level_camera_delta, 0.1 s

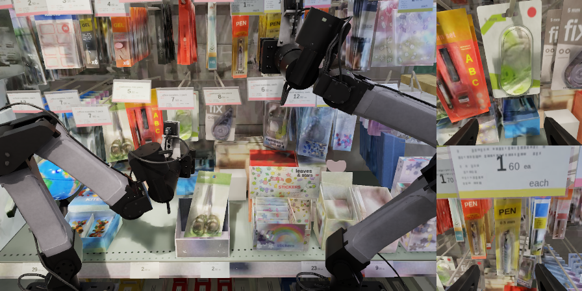R 135 76 725, -3 -12 99, 100 0 3, 60. L -116 335 770, 5 -12 99, 100 8 -4, 70. Camera 609, 0 39 92, 100 1 0

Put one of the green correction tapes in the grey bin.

R500500500500500500499 L508472504511508491501
